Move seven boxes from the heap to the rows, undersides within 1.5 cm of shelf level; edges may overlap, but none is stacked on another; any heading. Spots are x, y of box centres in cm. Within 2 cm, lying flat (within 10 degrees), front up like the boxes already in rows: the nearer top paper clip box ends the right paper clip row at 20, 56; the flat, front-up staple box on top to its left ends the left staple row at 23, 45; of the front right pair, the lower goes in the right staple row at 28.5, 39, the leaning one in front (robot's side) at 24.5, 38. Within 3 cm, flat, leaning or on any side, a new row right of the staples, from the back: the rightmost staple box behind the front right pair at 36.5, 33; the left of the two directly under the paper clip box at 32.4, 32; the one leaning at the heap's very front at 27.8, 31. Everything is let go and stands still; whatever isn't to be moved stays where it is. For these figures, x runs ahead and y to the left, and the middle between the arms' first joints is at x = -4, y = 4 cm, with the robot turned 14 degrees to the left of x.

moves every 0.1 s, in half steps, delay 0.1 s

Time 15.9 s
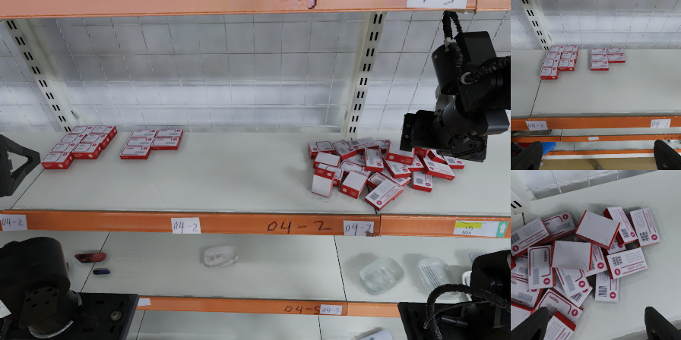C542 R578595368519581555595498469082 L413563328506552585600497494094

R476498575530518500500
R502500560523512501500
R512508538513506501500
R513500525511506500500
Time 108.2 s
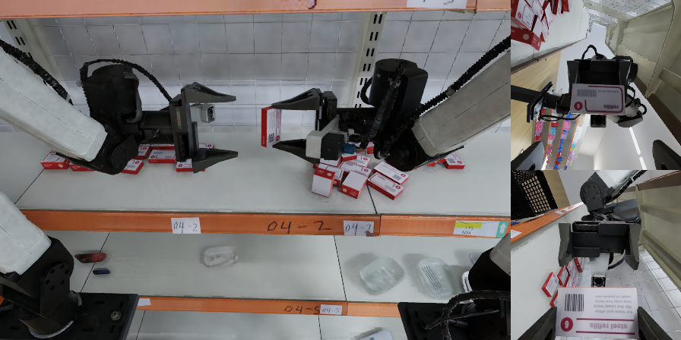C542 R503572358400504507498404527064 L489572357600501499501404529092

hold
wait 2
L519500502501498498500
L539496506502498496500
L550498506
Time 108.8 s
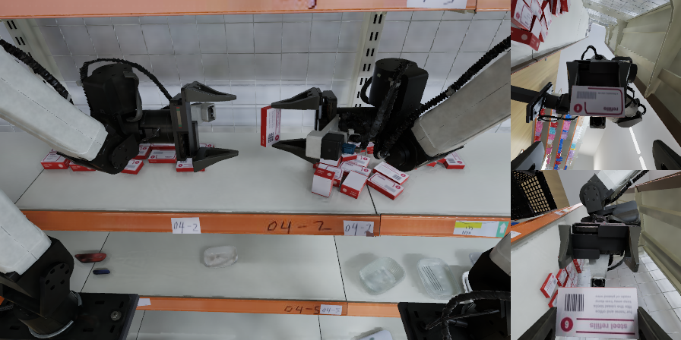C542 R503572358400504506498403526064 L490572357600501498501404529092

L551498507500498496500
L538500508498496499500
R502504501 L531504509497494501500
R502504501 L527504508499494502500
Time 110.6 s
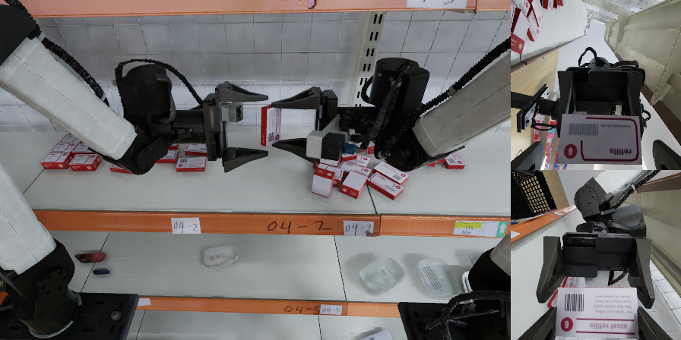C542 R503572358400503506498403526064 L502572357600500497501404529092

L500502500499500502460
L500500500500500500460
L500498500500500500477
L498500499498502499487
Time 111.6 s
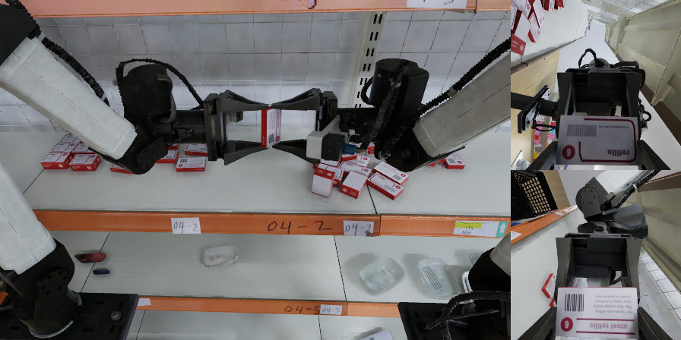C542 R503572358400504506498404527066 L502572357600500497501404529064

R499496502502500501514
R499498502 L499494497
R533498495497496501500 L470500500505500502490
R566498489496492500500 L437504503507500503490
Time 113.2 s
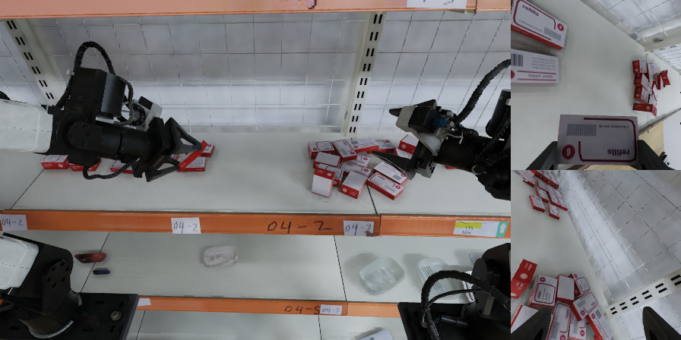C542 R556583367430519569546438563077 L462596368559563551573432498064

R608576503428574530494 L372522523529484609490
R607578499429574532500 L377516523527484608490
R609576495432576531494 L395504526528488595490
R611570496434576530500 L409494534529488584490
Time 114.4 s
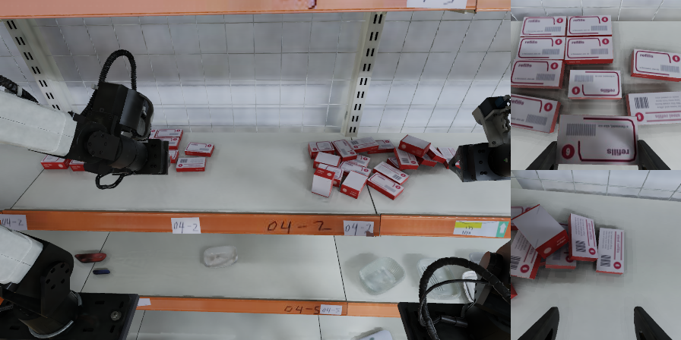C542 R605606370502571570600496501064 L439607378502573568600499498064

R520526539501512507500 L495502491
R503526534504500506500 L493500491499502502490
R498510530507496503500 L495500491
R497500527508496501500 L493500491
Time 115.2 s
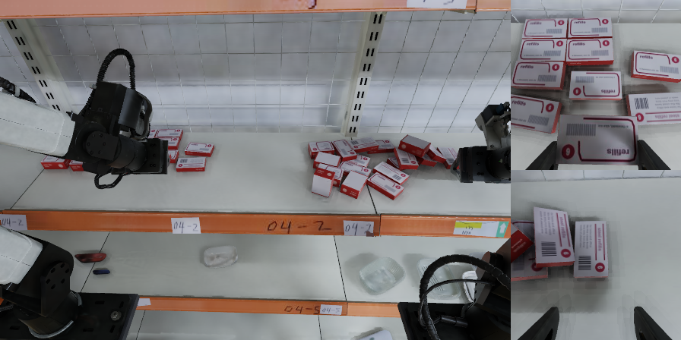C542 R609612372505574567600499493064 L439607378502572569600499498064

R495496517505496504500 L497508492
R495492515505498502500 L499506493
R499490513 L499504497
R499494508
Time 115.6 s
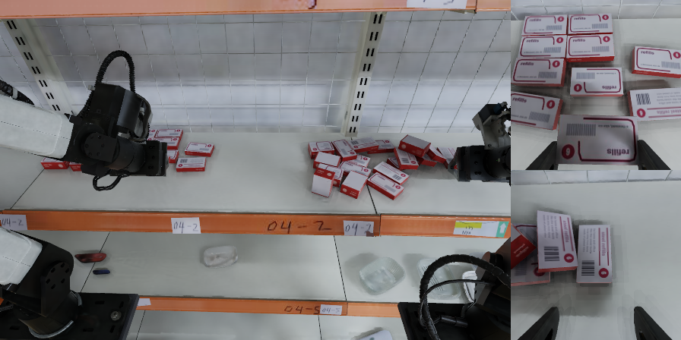C542 R608612374503573568600500495064 L439607377502573568600500497064

hold
hold
hold
hold
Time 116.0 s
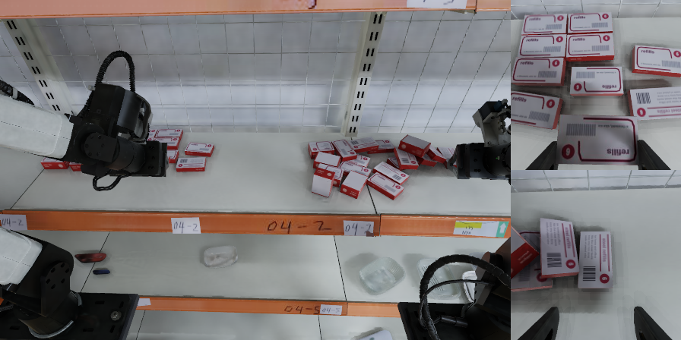C542 R608611375503572569600501495064 L439608377502573568600500497064

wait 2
R499508508 L497506516503498497490
R498514519501498498500 L493514530507496494490
R501520522 L495528537507496494490
R506520520 L501534538508500497490
R509514515 L506528531507502499490
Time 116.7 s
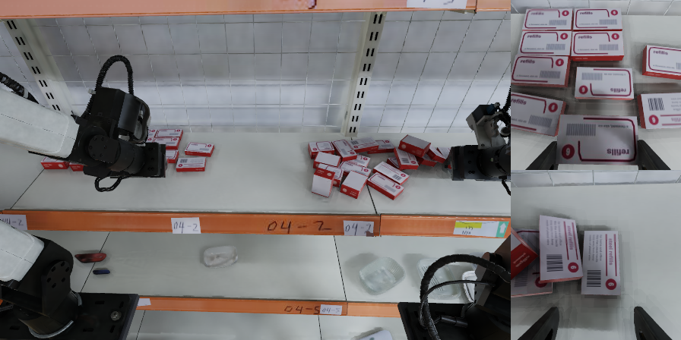C542 R607615377501573568600502496064 L437611379501574567600499499064

R506512511 L507520525505502498490
R504504506502502496500 L505508518
R504502500 L502502510504500500490
R504502495 L503500508
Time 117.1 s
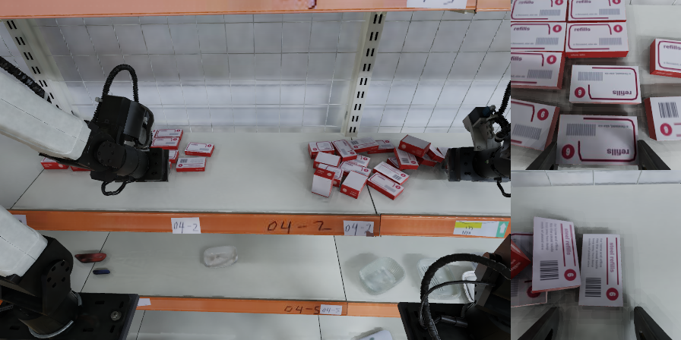C542 R607616379501572569600502497064 L437615380501574567600499499064

R504502495 L501500507
R504502495 L501500507
R504502495 L501500507
R504504495 L502502516
R504504495 L502504525
R504504495 L502502529
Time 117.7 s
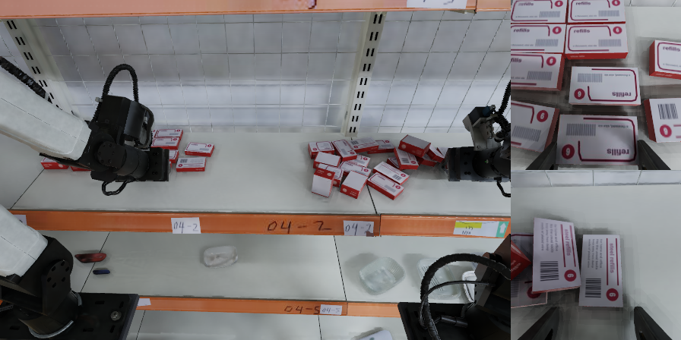C542 R608616379501572569600501497064 L437616381501574567600499499064

R502504495 L503496532
R501504494 L503496523
R500504496 L503498519
R498504495 L503498514
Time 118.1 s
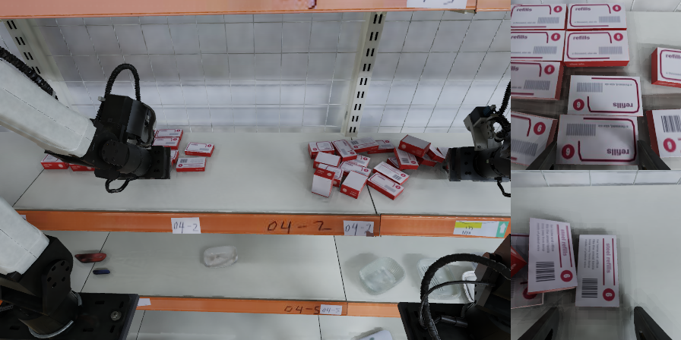C542 R608616379503572569600500496064 L437616383501574568600499499064

R498504495 L503498514
R497504497 L503496514
R497502497 L503498514
L502498510
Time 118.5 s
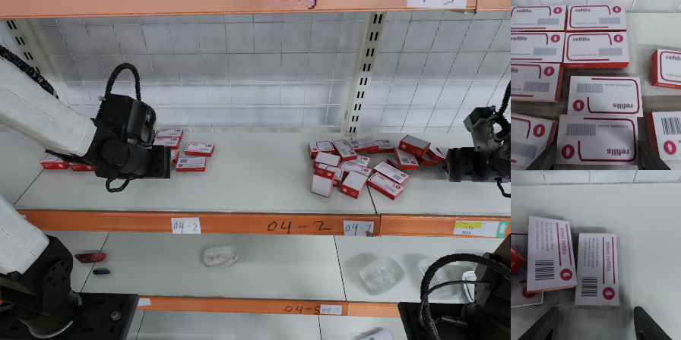C542 R608616379503573569600500496064 L437616384501573568600499499064

L501498507
L503498503
L501498503
hold
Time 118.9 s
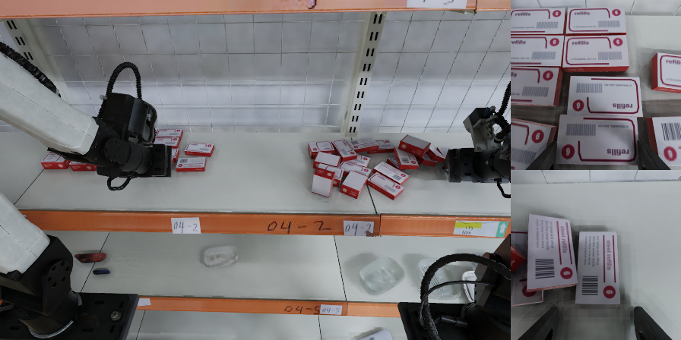C542 R608617378503573569600500496064 L437616385501573568600499499064

hold
hold
R500500509499500502500 L502498501501500498516
R500502520 L501496503501500498516
R500502524 L502498501501500498513
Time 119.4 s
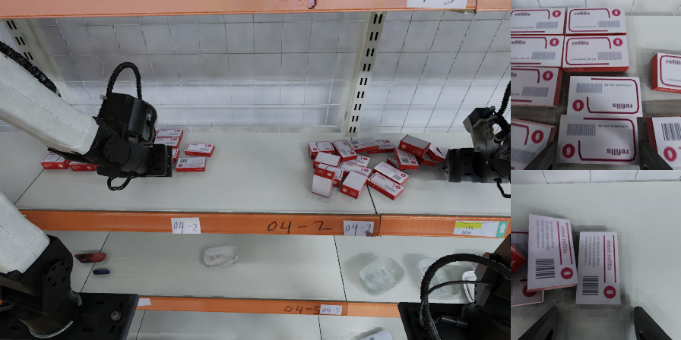C542 R608617379503573569600500496064 L437616385501573568600499499073

R505500528
R509498524
R510498517
R510498513
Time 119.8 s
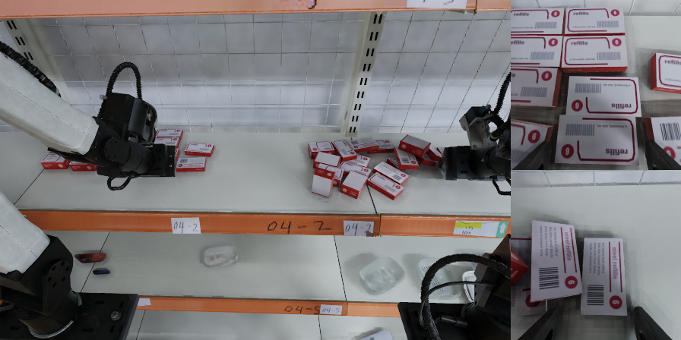C542 R607617380502573568600501496064 L437616385502573568600499499080

R510498513
R510498513
R510498513
R509498510
R504500506
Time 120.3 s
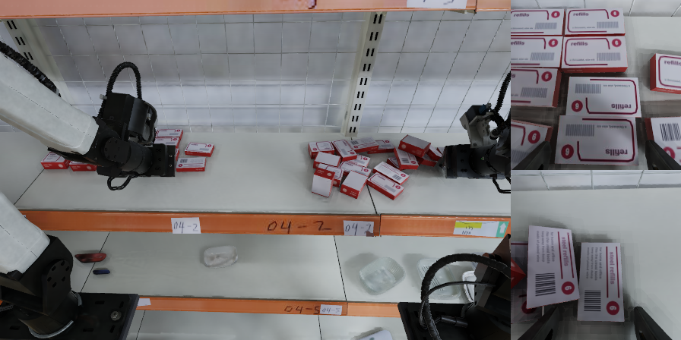C542 R608617382502573569600501496064 L437616385502573568600499499080

hold
hold
hold
R501502498498500499460
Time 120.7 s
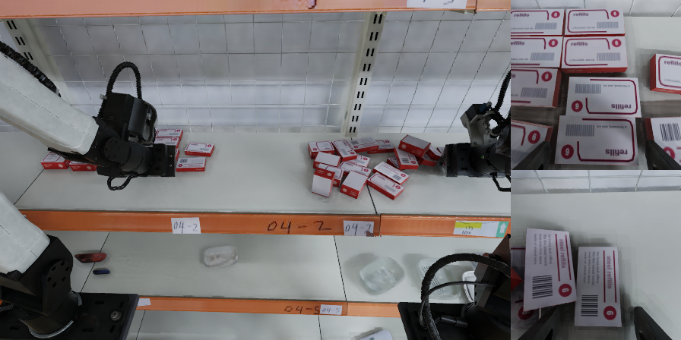C542 R608617382503573569600501495064 L437616385502573568600499499080

R501502498498500499460
R501502498497500501477
R499502497499500502488
R499502497499500502488
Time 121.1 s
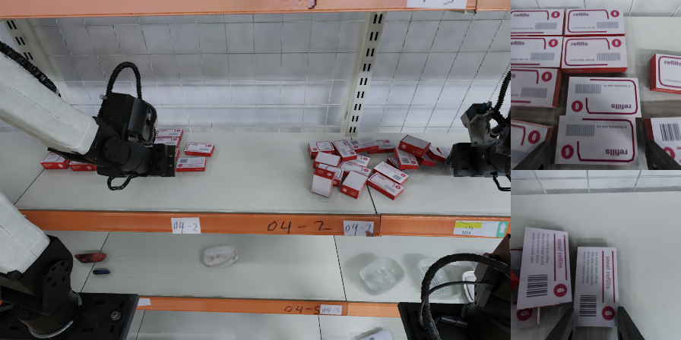C542 R609617382503573569600500495035 L437616385502573568600499499080

R497502497500500500488
R497502497
R497502497
R499502497
R499502497
R499502497
R499502497
R499502497
R499502497
R499502497
R499502497
R499502497
R499502497
R499502497
hold
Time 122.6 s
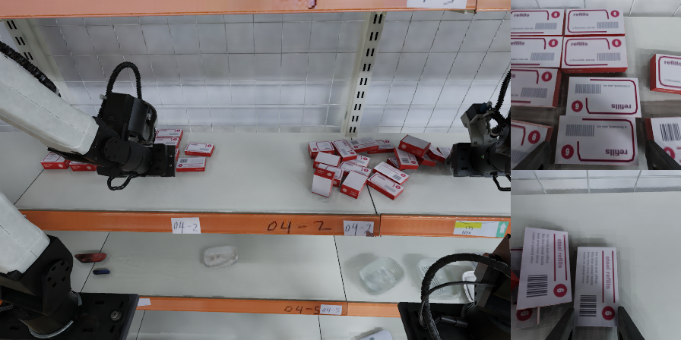C542 R609617382503573569600500495035 L437616385502573568600499499080

hold
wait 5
R496494489495498502490 L498492490495500502500
R494484480491498505490 L495484481492500503500
R494472473489500504490 L497476472488504501500
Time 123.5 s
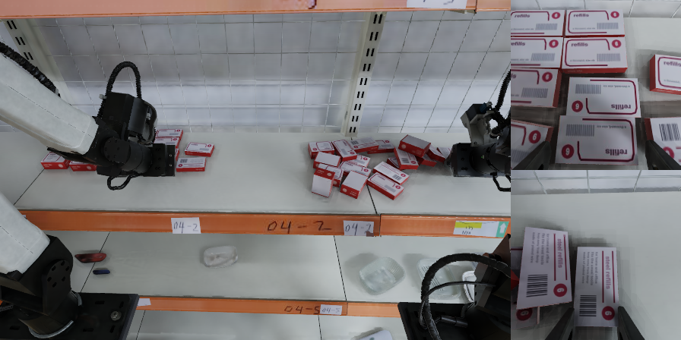C542 R608617382503573568600501495035 L437615385502573568600499499080

R493462471489502504490 L498474469486508503500
R488440477493502497490 L489474451482516501500
R483420484495504491490 L478474431478522499500
R453404493501504478490 L458472405479532497500
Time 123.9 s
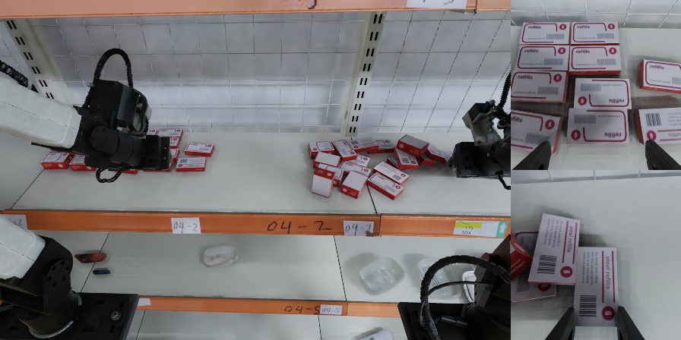C542 R606613377502577564600502494035 L436608382505573568600496497080

R418394503505504469490 L447478385483542495500
R389404508509502465490 L444488373485544494500
R389422504512506464490 L455498369487546494500
R398448499509510465490 L472500379490546493500
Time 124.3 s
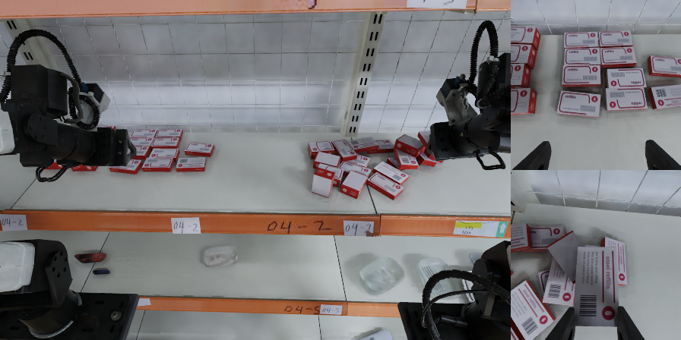C542 R588599377507574567599489502035 L421596371511570571599494491080

R403464497509512465490 L482500392493544495500
R404466495512512464490 L491498405496540494500
R402462501519512462490 L495486417502536495500
R393460506523512462490 L494470428511534496500
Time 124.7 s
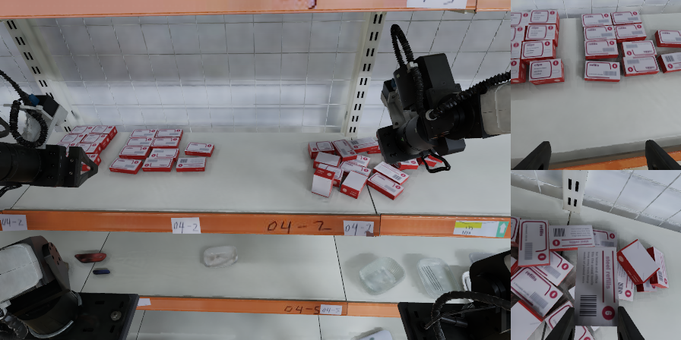C542 R565598375514572568596472510035 L409594357515570570599494485080

R385454509529510463490 L495464432514530497500
R380454509534508462490 L497464437514526497500
R379456506536508463490 L496464444517524496500
R380462504536506463490 L503474458511520494500
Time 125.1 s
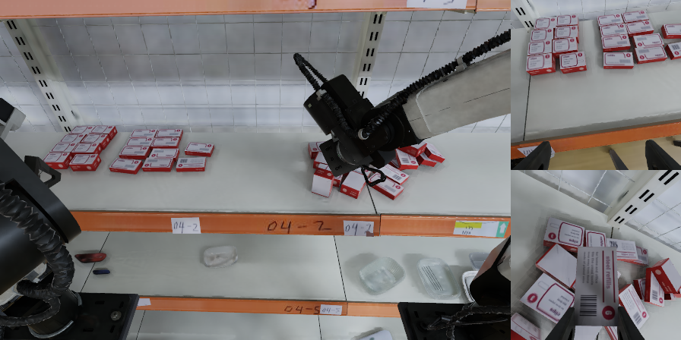C542 R541598373522564574588454514035 L399588347511566574599502483080

R378464504536504463490 L508480471508516491500
R379470508533500460490 L524488489505514489500
R377474512533498455490 L530492502503510488500
R377484521523496451490 L531494505502508486500
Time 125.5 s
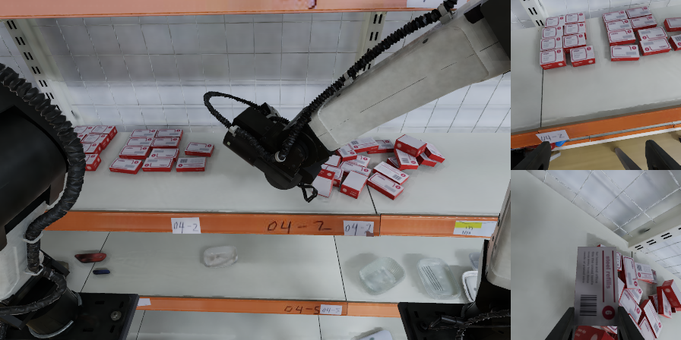C542 R517599372527551582577438513035 L394586342512566575598504481080

R377490527515494445490 L529494504502506486500
R380506546494490454490 L529494504502506486500
R384520556476488459490 L529494504502506486500
R390518572456478476490 L529494504502506486500
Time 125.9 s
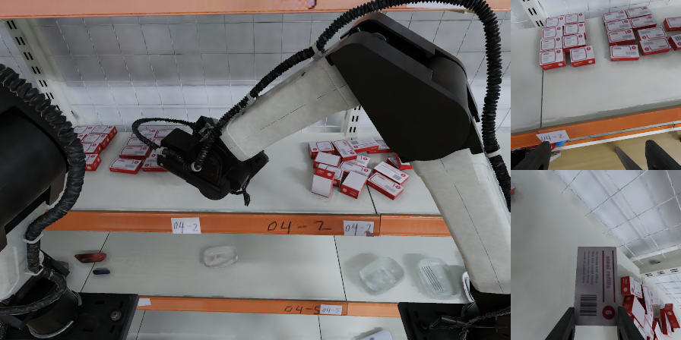C542 R492603378529544585566426516035 L394586342512566575598504481080

R392520582439468491490 L527494503502506486500
R409502589431452509490 L525494502502504486500
R418490593428440525490 L522494501501504487500
R431480579435424535490 L515496500500502491500
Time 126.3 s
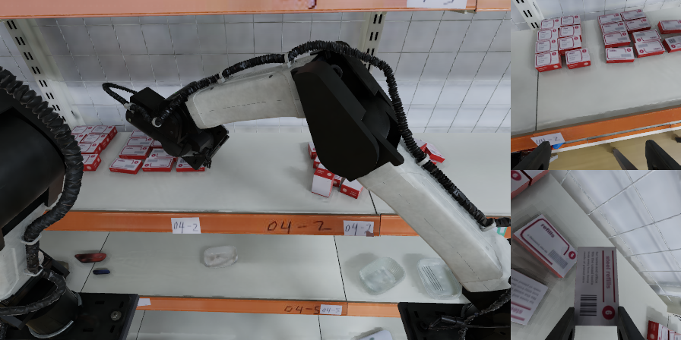C542 R472603392513565575566438542035 L396586343515565575598501480080

R425472568443410545490 L509500500501502494500
R445486541451404546490 L504502500
R456488526461402550490
R477510512471416542490
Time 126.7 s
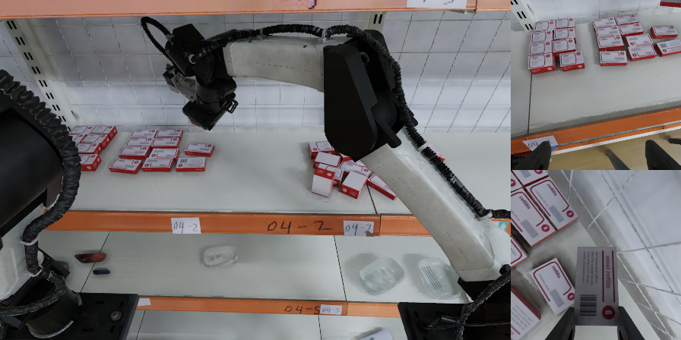C542 R467599406475583551556469577035 L398585343518564575598498479080

R490518509479430539490
R487524510491456525490
R481524518503478514490
R469524517510490507490
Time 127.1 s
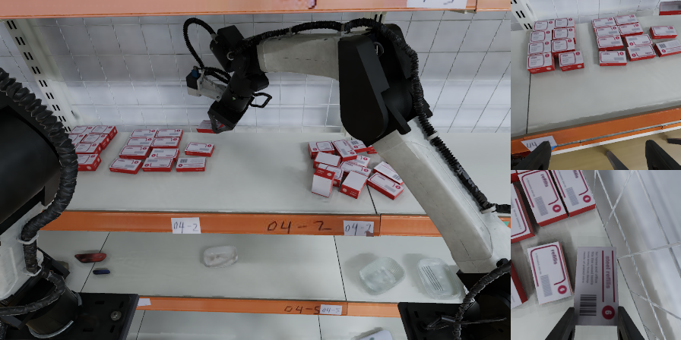C542 R472606409455584530539489591035 L398585343518564575598497479080

R469538515509498500490
R471538511507498499490
R473526512509496500490
R476500516511498505490
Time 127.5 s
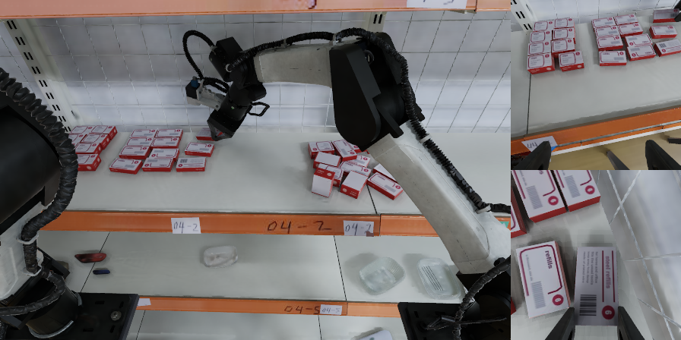C542 R471613409456585528537489592035 L398585343518564575598498478080

R479486517511498505490
R481486514509498504490 L498504499499498502500
R483486510507498503490 L496506498497498503500
R483488510507498503490 L496506498
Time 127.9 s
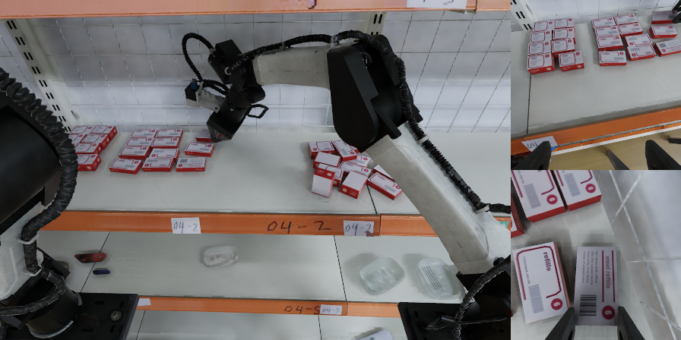C542 R470613409456585529537488592035 L398585343518564575598498478080

R483488510507496503490 L495504498
R483488510507498503490 L495504498
R483488510507498503490 L495504498
R482486512507498503490 L495504498
R485490509507498503490 L496506498
R491496505 L497506497
R497502503 L499506497
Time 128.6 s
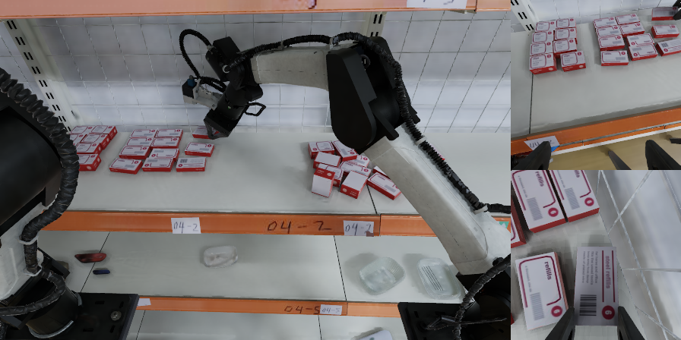C542 R468611410455584530537487592035 L398585343517564575598499479080

R498502504 L501504498
R500502504 L501504498
hold
hold
